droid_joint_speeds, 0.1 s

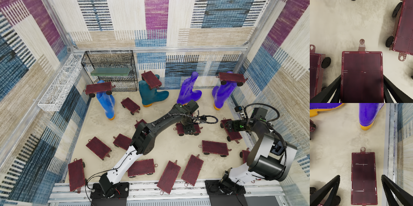R joints -33 87 53 -28 -23 -34, 331 -442 92, 56 8 -82, 12 -99 -2, 92. L joints -52 147 140 -61 13 33, 326 -175 70, 2 -43 -90, -100 -5 0, 75. Camera -114 57 879, 63 0 -78, -2 -100 -2

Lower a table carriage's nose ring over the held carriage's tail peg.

[0.00, 0.00, 0.00, 0.00, -0.01, -0.01, 0.00, -0.01, -0.02, -0.27, 0.34, -0.01, -0.02, 0.31]
